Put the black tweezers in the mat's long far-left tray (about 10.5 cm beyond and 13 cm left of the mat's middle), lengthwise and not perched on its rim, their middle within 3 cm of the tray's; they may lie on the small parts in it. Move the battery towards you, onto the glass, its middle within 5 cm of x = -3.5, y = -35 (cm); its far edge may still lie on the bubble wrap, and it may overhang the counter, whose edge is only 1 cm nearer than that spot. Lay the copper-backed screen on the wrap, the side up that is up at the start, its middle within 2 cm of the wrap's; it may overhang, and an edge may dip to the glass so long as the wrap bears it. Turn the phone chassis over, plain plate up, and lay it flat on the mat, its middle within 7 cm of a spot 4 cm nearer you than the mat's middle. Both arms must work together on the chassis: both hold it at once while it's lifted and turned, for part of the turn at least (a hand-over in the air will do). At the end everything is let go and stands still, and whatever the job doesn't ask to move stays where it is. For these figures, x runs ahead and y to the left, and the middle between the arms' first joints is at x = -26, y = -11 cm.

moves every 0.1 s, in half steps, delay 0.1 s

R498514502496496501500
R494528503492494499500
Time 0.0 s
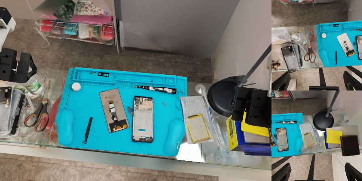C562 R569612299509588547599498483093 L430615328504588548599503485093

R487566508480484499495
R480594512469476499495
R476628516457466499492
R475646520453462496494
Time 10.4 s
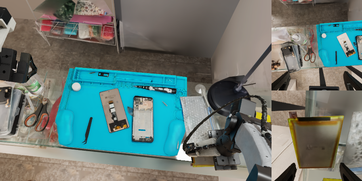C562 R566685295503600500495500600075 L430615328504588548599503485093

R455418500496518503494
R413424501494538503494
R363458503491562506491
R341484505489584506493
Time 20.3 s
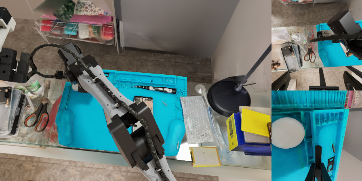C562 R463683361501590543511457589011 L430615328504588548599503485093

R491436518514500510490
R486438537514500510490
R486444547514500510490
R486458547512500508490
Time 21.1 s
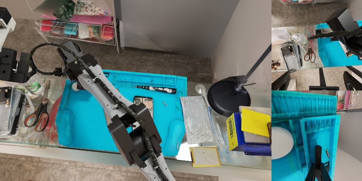C562 R461683365500589546512455588011 L430615328504588548599503485093

R499452518509498507490
R497454519509498507490
R497454519509498507490
R497454519509498507490
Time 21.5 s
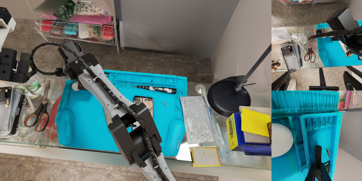C562 R461683365500589545511455589011 L430615328504588548599503485093

R496464515507498507490
R497474507505498505490
R494478503503498506490
R492478501
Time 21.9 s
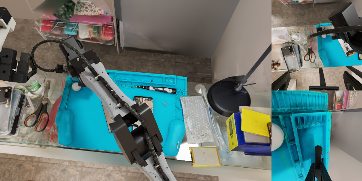C562 R462680367499588547512453588011 L430615328504588548599503485093

R494480501
R496480501
R496482501
R498488500
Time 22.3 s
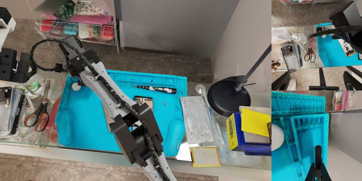C562 R461678367498588548512453587011 L430615328504588548599503485093

hold
R502510498
R502512498
R502510498
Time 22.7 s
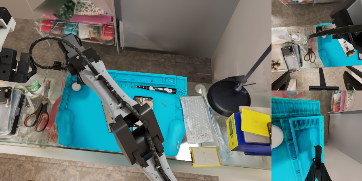C562 R461676367497587549512452587011 L430615328504588548599503485093

R500508498
R502508500
R502508500
R500508498
R500506498
R502506500
R500518498
R502528500
R500536500
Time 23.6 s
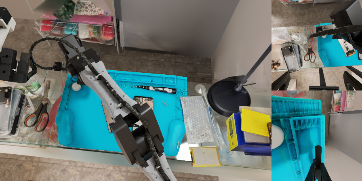C562 R461678367497588548512452587011 L430615328504588548599503485093

R498530502
R495512507504500501514
R495502507505500503508
R495496505504500501506
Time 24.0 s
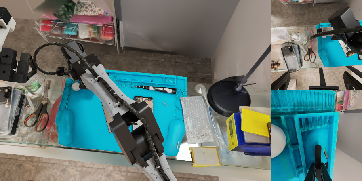C562 R462683367498588548511453587017 L430615328504588548599503485093

hold
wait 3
R500486498
R500474498
R503446495
